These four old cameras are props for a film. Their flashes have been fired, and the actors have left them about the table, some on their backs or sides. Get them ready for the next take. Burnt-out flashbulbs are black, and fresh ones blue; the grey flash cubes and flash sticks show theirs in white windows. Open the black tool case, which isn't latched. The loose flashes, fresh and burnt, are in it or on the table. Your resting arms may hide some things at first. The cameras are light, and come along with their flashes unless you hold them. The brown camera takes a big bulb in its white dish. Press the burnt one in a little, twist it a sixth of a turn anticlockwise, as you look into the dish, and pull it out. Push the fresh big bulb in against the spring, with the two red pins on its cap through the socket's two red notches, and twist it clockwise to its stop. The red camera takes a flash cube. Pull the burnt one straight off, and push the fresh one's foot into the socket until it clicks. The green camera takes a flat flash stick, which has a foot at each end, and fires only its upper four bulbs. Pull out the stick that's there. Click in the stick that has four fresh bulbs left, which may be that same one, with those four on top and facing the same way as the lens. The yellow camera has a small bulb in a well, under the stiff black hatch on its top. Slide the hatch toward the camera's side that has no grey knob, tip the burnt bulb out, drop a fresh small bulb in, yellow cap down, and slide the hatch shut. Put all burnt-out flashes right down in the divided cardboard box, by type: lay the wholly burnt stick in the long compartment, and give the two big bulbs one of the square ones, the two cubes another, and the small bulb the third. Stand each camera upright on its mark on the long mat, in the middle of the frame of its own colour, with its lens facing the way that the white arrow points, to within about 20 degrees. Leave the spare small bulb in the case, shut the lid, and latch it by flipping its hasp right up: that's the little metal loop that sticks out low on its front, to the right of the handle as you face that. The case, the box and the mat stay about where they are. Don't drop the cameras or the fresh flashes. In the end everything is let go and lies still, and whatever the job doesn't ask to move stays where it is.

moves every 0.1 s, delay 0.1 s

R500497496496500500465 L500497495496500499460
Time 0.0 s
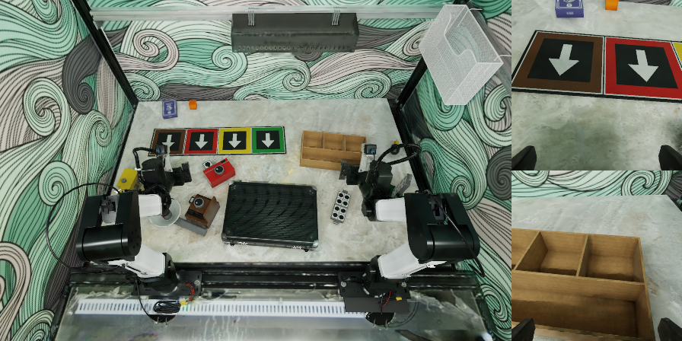C558 R588701385499543590600504499091 L420707387496553585600497506091

R500494493492500500465 L501494490492499499460
R503488495489501501481 L506488490489500498464
R505481501489502501500 L510483493488500497484
R512487508484504502500 L522486493483501495492
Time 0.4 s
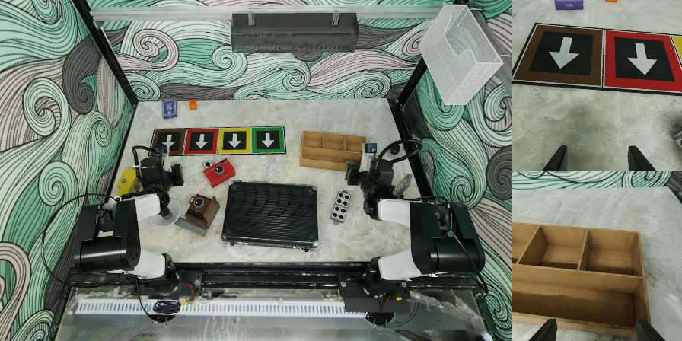C558 R588699384499548588600504499057 L420705385497558582600496506040

R521498509478507503500 L531493489478502494500
R528505510473509504500 L538495485475502495500
R530511509470509504500 L539495481473501496500
R531516507467509504500 L542495478471500498500
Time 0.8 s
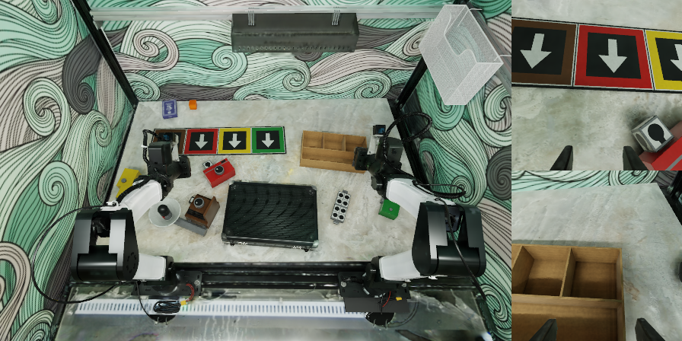C558 R593693390503558582600505493057 L429699385503568573600493502036

R532517505466509505500 L543496477469500500500
R536517503465509505500 L547503476466499501500
R539518502465510506500 L549506474463498503500
R542521498466511507500 L552507473463498504500
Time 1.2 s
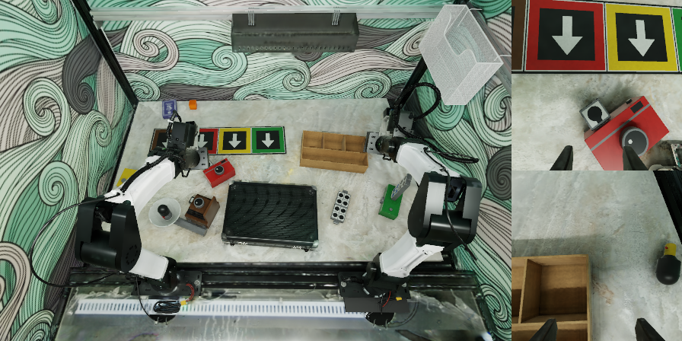C558 R605694398508577563598505482057 L447693384509583556600490498036

R543522495468512508500 L553506472463497505500
R542523492471513509500 L550505472466497506500
R539522492474514508500 L548504473467498507500
R531521494480513507500 L545505474470499507500
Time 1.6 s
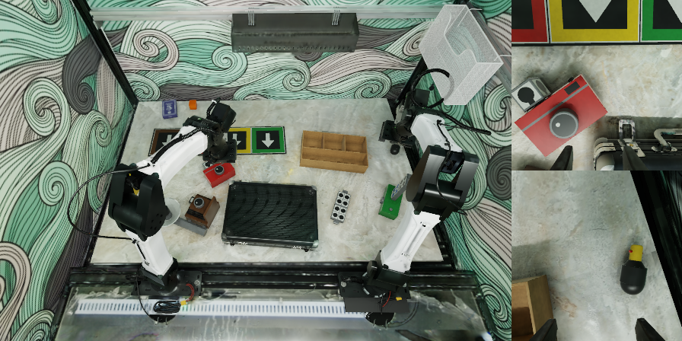C558 R623699404509592538594505467057 L471693382508596526600492497036

R525519495484511505500 L544506475472501507500
R513514491488507504500 L540509474475502506500
R506508489491505502500 L536511475477503506500
R501503488493503501500 L529512478482503505500
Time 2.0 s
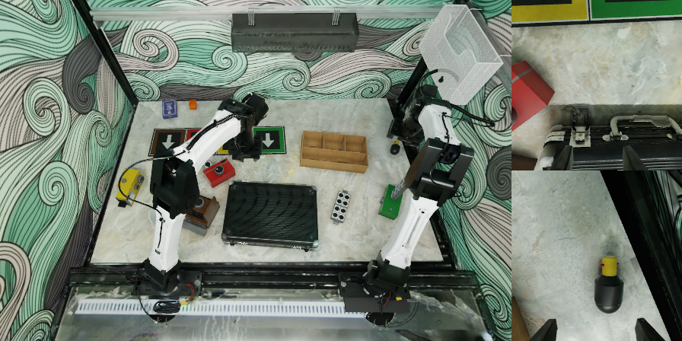C558 R631704406507596526590505458057 L489694382507600507600494494036

R500501491495502501500 L523513480485503505500
R501500494497501500500 L509510481488501505500
R501501494497501500500 L500506484491500505500
R501502495 L494504485492499504500
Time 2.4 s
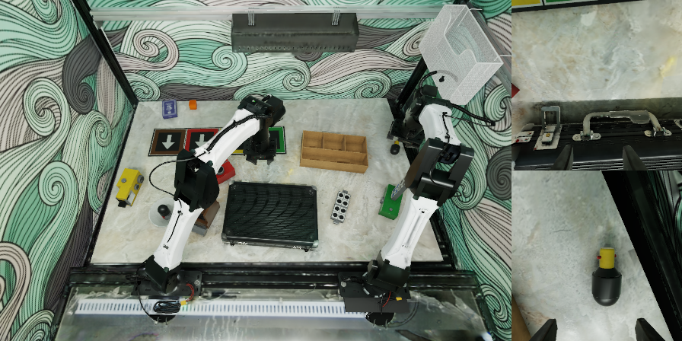C558 R630704404506597523590505456057 L499697380505600498599495490036

R501501497 L494503488494499504500
R501501499 L495503490495499503500
R501501500 L496503491495499503500
R501502499 L497503493496499502500
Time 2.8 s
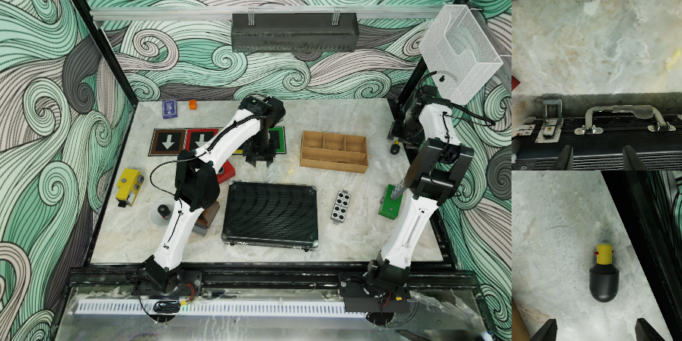C558 R630704403507597521590504456057 L498697378503600495599496491036

L498503495497500502500
L499503496
L500502498
hold
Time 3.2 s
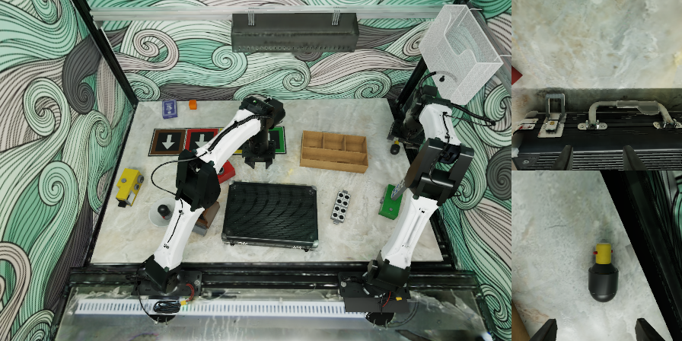C558 R631704403507598521590503456057 L497697377502600493600498491036

hold
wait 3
L501510497495501499500
L501520493491501498500
L499531490487501498500
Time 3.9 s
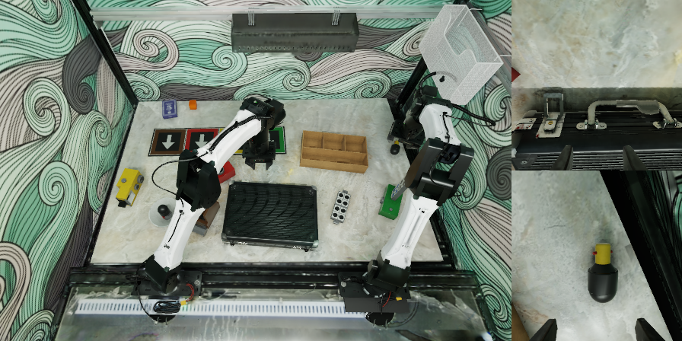C558 R631704403507598521589503456057 L497699376502600490600497491036

L495537488485501499500
L495534490486501499500
L494530492488501499500
L495521494491501499500
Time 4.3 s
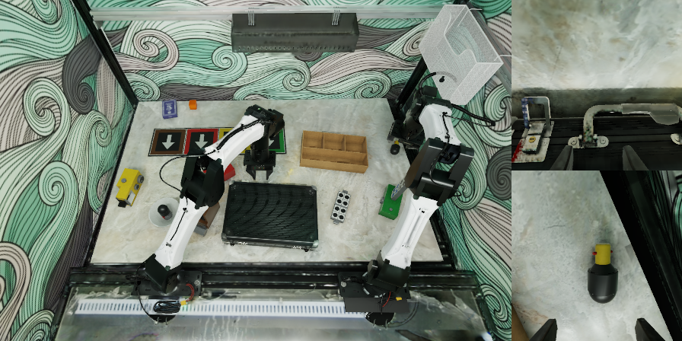C558 R631704403507598521589503455057 L497709372501597476600497491036

L496515494493501499500
L496509496496501499500
L495506498497501500500
L495504499
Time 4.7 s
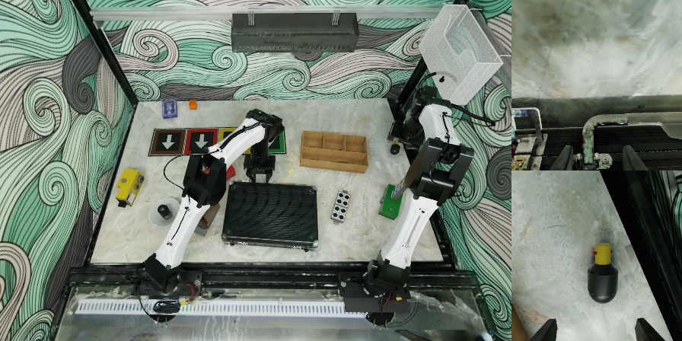C558 R631704403507598521589503455057 L497713370501596471599496491036

L496503501
L496502501
L496502501
L496501501
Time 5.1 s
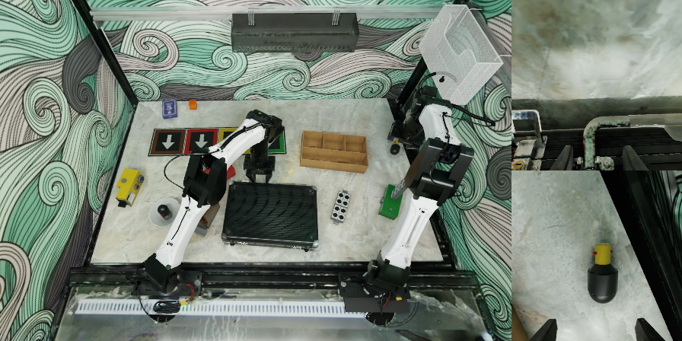C558 R631704403507598521589503455057 L497714370501595470599496490036

L497500500
L498500499
hold
hold
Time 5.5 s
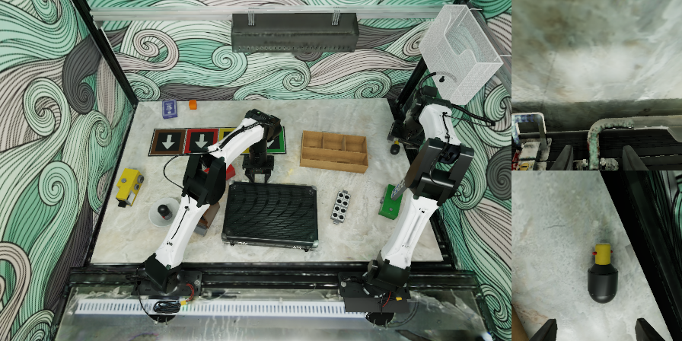C558 R631704403507598521589503455057 L496714370501595469599496490036

hold
hold
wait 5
L499500500500499500495
L498500499500499499495
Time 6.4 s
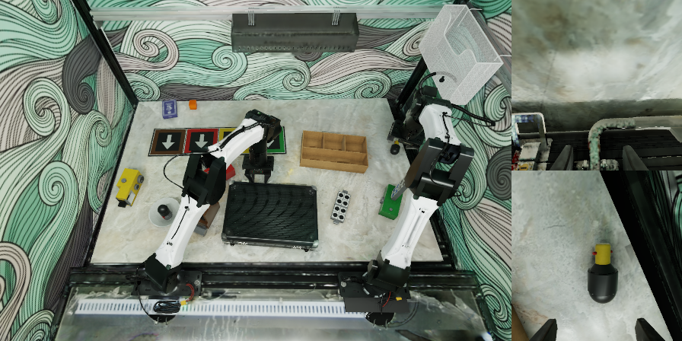C558 R631704403507598521589503455057 L496714370501595469599496490035

L498500500500499499490
L499497500500499499490
L501493500501500499490
L502493500501500499490
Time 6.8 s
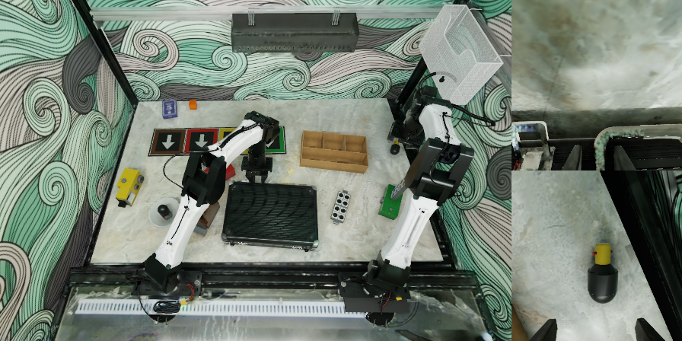C558 R631704403507598521589503455057 L495716370500595468599496491021

L502493500501500499490
L500493500501500500491
L500493501502500500495
L500494502502500500495
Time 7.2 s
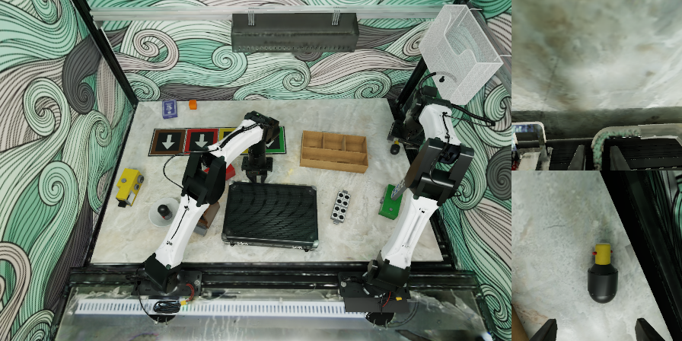C558 R631704403507598521589503455057 L495716370501595468599496491017

L500492503504499500495
L500490505506499499505
L500485504508499499500
L501480505510499499500
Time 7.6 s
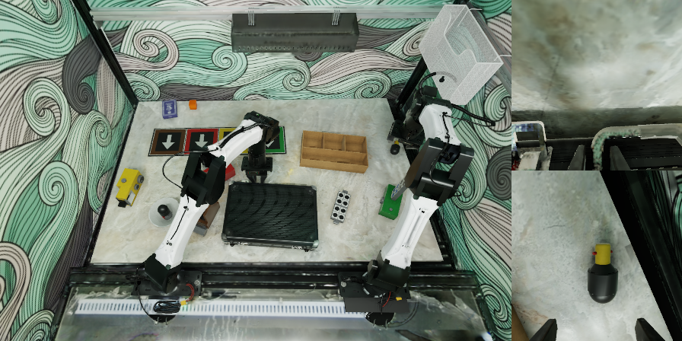C558 R631704403507598521589503455057 L495716370501595468599496491017

L502477507514499499500
L502476509516499499500
L502468507521499498500
L502461506525498498500
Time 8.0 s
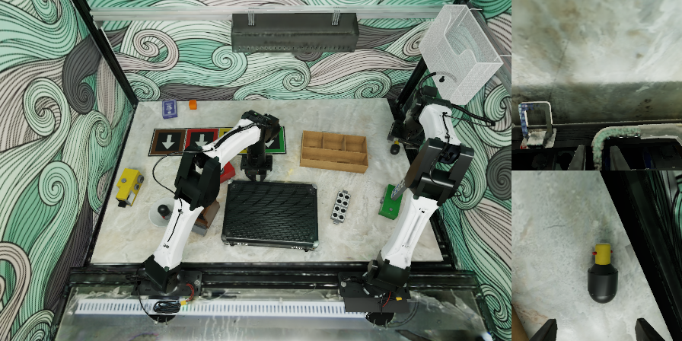C558 R631704403507598521589503455057 L495711370502597476599496491017

L501452502529498498500
L501448499531498498500
L500448494531498499500
L499450491531497499500
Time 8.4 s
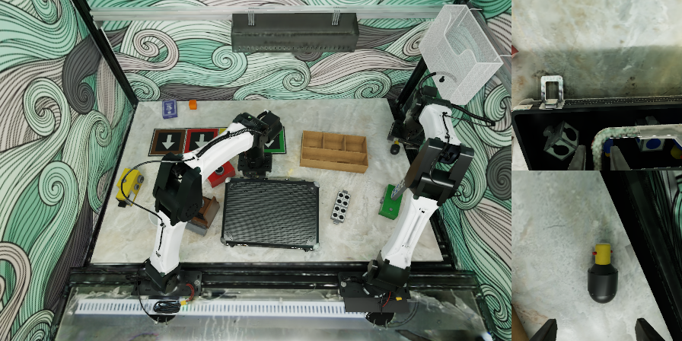C558 R631704403507598521589503455057 L494696367504600503599496490017

L498452488531497499500
L497454486531496499500
L495458481531496499500
L493461477530496500500
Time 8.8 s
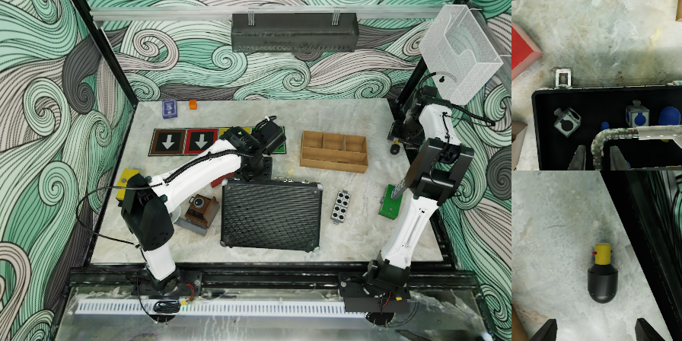C558 R631704403507598521589503455057 L494683360506596528599497489017

L491465473527496500500
L490468470523495501500
L489473468520495501500
L488475466517495501500
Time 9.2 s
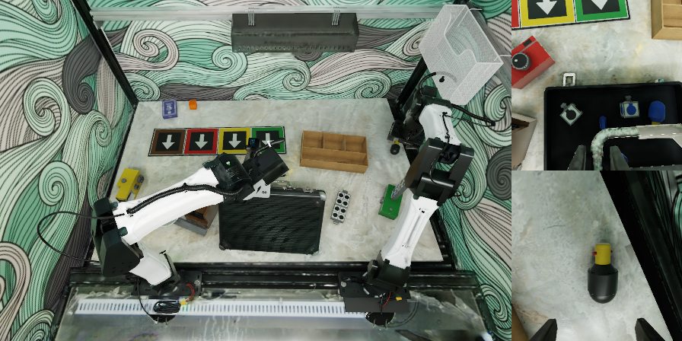C558 R631704403507598521589503455057 L492669347508584554599499488017

L488478463515495501500
L487481461513495501500
L490484461511496500500
L494487460510497500500
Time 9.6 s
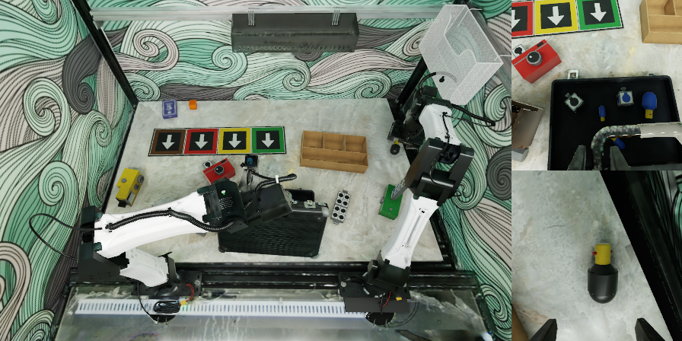C558 R631704403507598521589503455057 L491662333508575565599500487017

L495490468508497500500
L495493475505497499500
L497495482504496499500
L499496483504496498500
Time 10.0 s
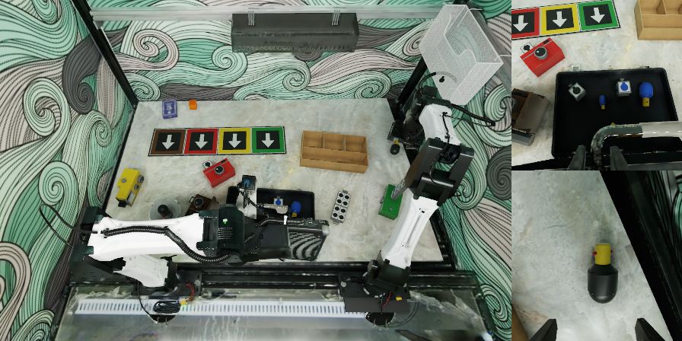C558 R631704403507598521589503455057 L490660322509571570599502486017

L501497483504497498500
L502497483503498498500
L504498486502498498500
L505499488501499497500
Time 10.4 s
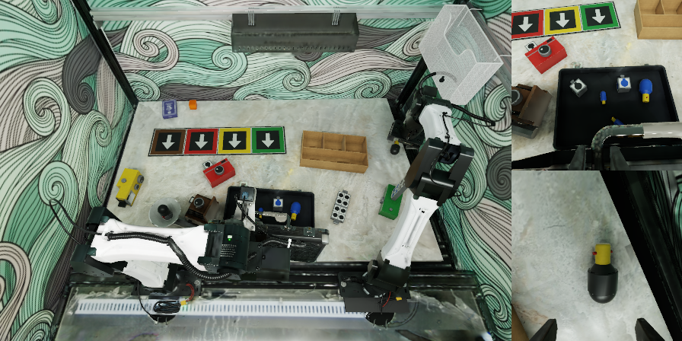C558 R631704403507598521589503455057 L489659317508568573599503486017

L506499492501499497500
L506499495500499497500
L507498497500499497500
L507499498500499497500
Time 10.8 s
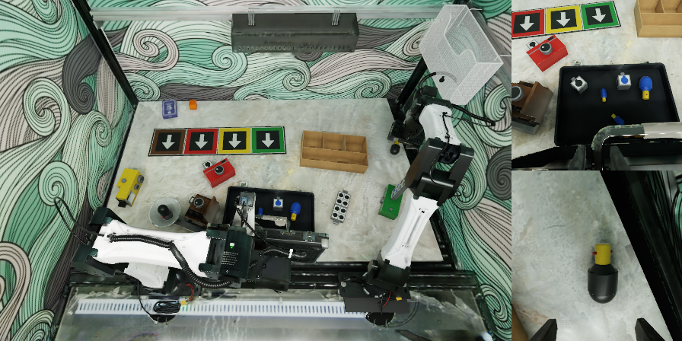C558 R631704403507598521589503455057 L489659315508568573599503486017

L507499498500499497500
L507499498500499497500
L507498498500499497500
L506499499500499497500
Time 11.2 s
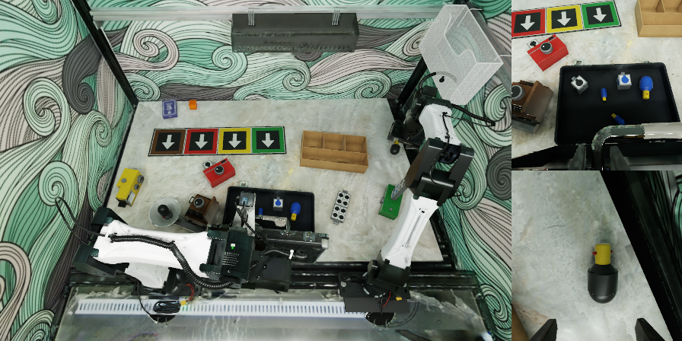C558 R631704403507598521589503455057 L488659314507568573599503487017

L506499499500500497500
L506498500501500496500
L506499500501500497500
L505499500501500497500
L505499500
L505499500
L504499500
L504499500
L504499501
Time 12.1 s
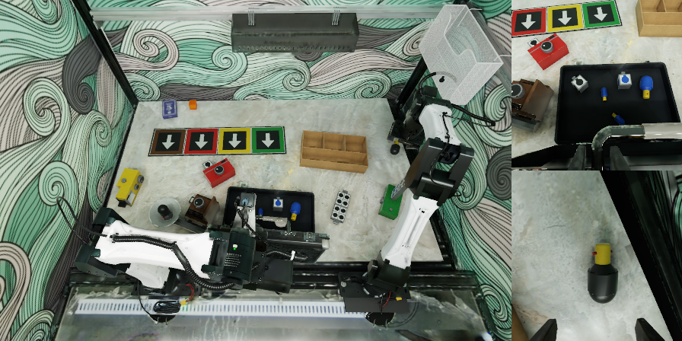C558 R631704403507598521589503455057 L489659314507568573599504488017

L504499501
L504499501
L504499501
L503499501
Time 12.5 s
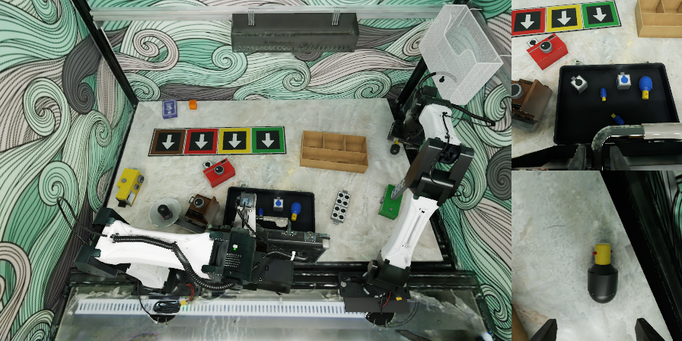C558 R631704403507598521589503455057 L489659314507568573599502488017

L502499501
hold
hold
hold
hold
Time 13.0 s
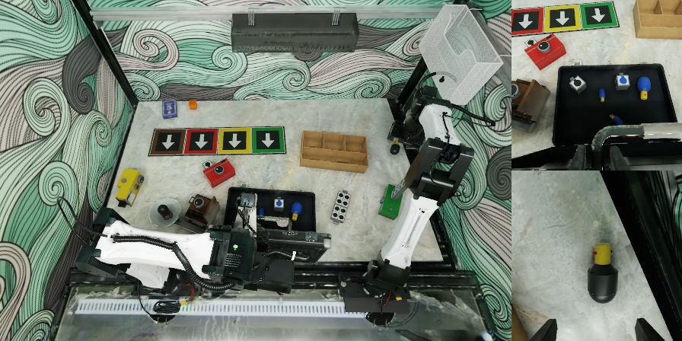C558 R631704403507598521589503455057 L490659314508568573599501488017

hold
hold
hold
R502500504502500499500 L499499501500500500537
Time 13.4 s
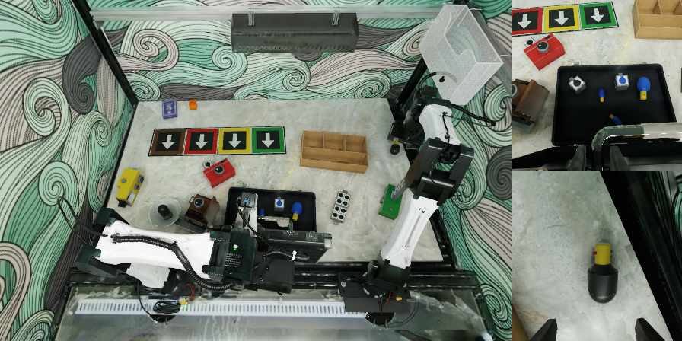C558 R631704403507598521589503455057 L490659314508568573599501488017

R503500507505500498500 L499499501500500500537
R503501507507500497500 L493500501500500504521
R503500507508501497500 L485504501500500509500
R505495508510501496500 L484502500500501510500
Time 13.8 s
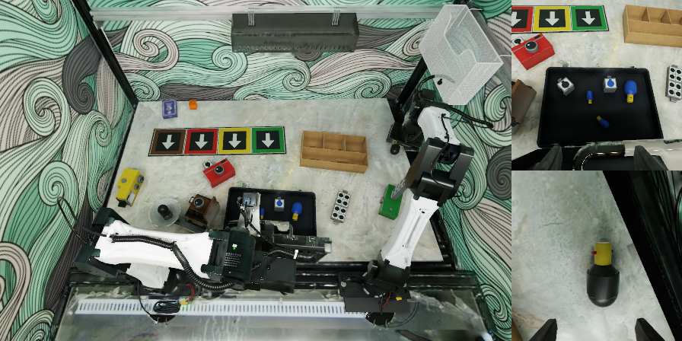C558 R630707402507597521589504455057 L494658314513567573599493488053

R506492511511501495500 L484499499500501510500
R506492510511500495500 L486494497500503509500
R507494511511501495500 L489490494500505508500
R507495510511501495500 L489487494499509508500
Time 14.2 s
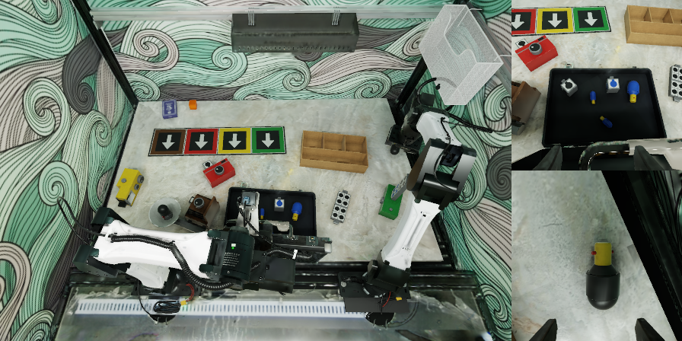C558 R630708402509596526589504456057 L493657314513567574599495487053

R507495510511501495500 L488486495499511509500
R507494510511501494500 L479486502496511509500
R508493511511501494500 L473486506493511509500
R508493511511501494500 L458491519487505509500
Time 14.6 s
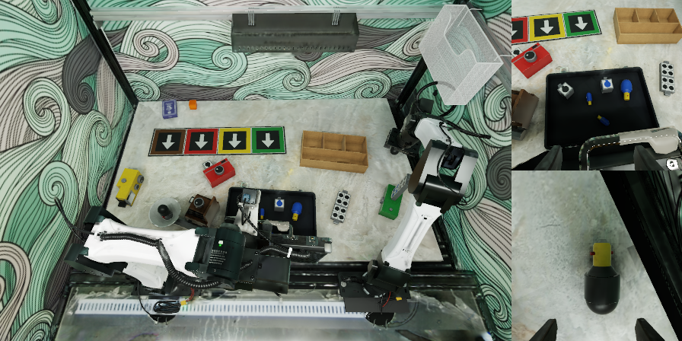C558 R630710402511594532589505456057 L492651313519567572597496478053

R508493511511501494500 L448497529483498508500
R508495510511501494500 L443507529480497508500
R509495511510501494500 L445515522478499507500
R510500513509501495500 L452525512476504508500
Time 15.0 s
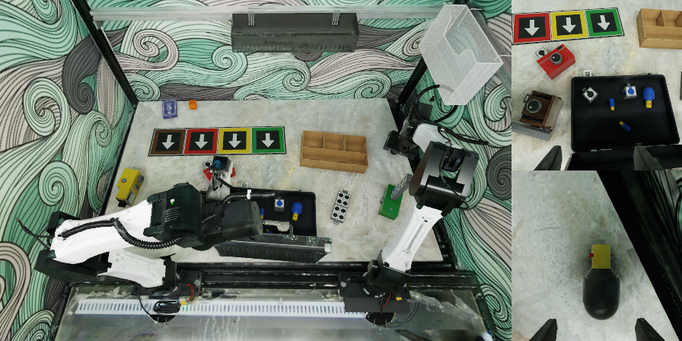C558 R631712402513592537589505456057 L478647324513573567599495485053

R510505514508501495500 L459533506475507508500
R510509514506501496500 L468536502474509506500
R510515514503501497500 L472535500474509503500
R509516513502501497500 L475532501476507499500
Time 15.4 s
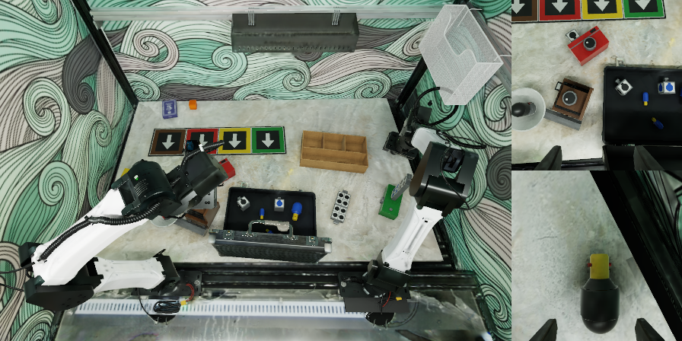C558 R632713403516589542589506456057 L459653334503586551600499495053

R508520511 L476531502477505497500
R508514510 L474533507479503496500
R507509509 L471536511480501496500
R506506509 L465547512479500497500
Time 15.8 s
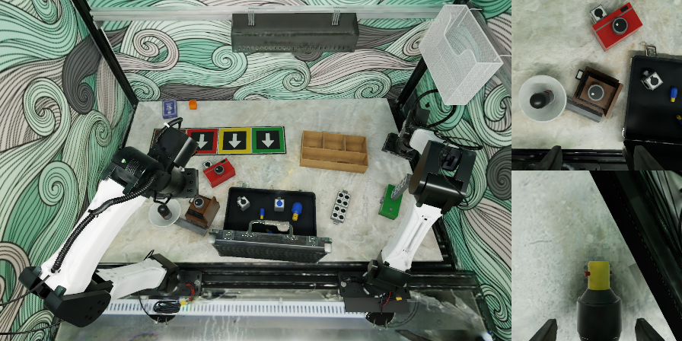C558 R633716404516589542589505455057 L445660339499594535600500503053

R506507508 L461554512479500497500
R506507507 L461559505479501496500
R506507507 L463559499480501495500
R505506506 L472551491483502494500
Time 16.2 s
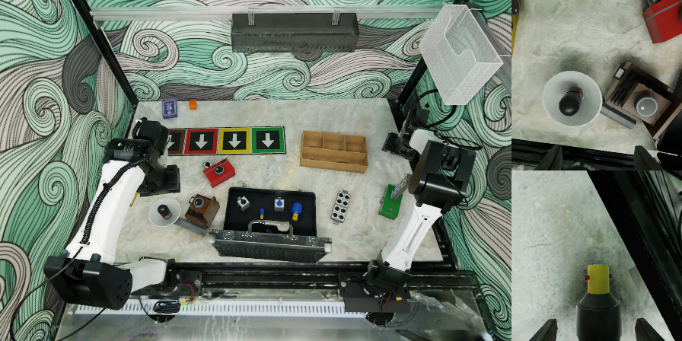C558 R633717405517589543589505455057 L428677344494599515599505513053

R504502505 L479544487485501493500
R503498504 L493527489490503493500
R502496503 L503515491494503492500
R501498501 L509507493496503493500
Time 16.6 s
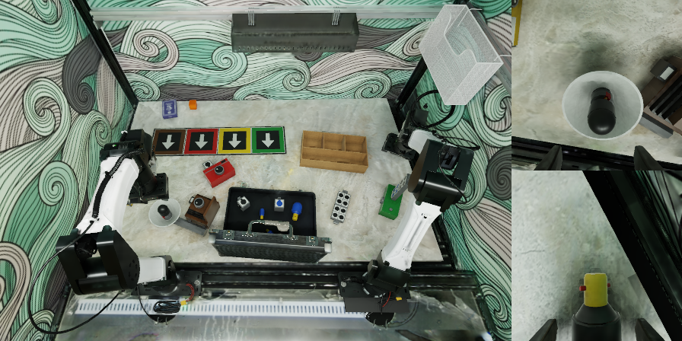C558 R634718406518588543589504455057 L418688342493600502599507514053

L511506492496502493500
L510506491496501493500
L510506491496501493500
L509506491496500494500
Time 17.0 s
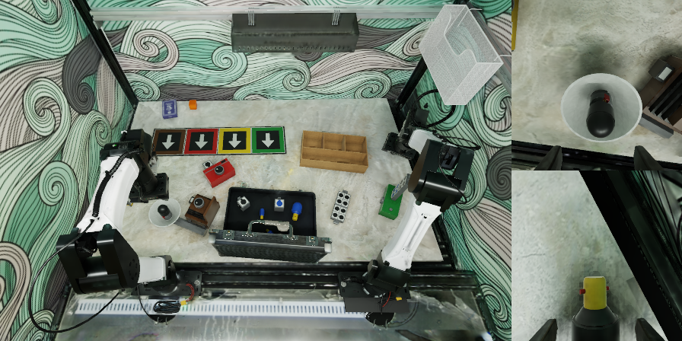C558 R634718407518588544589504455057 L418689343494600502599505512053

L507504493497500495500
L504502495498500497500
L502501496
L501500497
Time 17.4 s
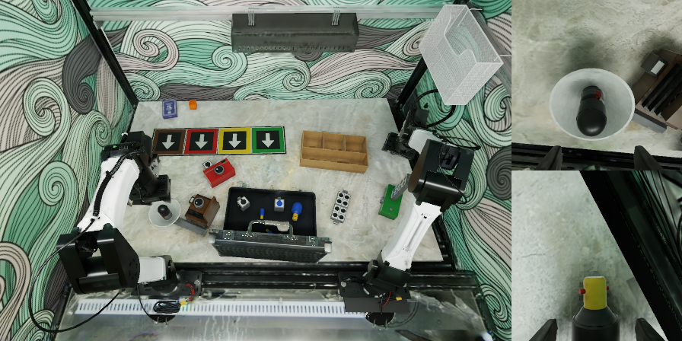C558 R634718407518588544589504455057 L420690342499600500599501511053

L500500498
hold
hold
hold
